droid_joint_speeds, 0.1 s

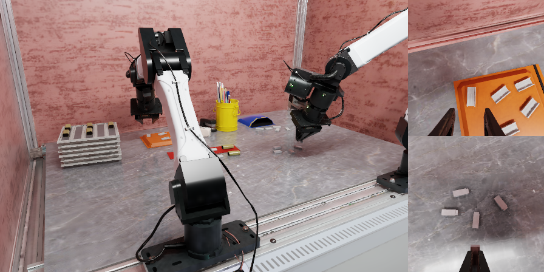R joints 44 82 46 -35 23 52, 256 -155 68, 49 -10 -87, -20 -98 0, 9. L joints -5 138 116 -28 6 7, 614 221 76, 62 -17 -77, -27 -96 0, 35. Camera -370 485 360, 85 -42 -32, -44 -90 0

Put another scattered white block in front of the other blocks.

[0.11, 0.28, 0.22, 0.26, -0.18, -0.48, 0.97, -0.01, 0.04, 0.02, -0.01, -0.06, -0.03, 0.61]
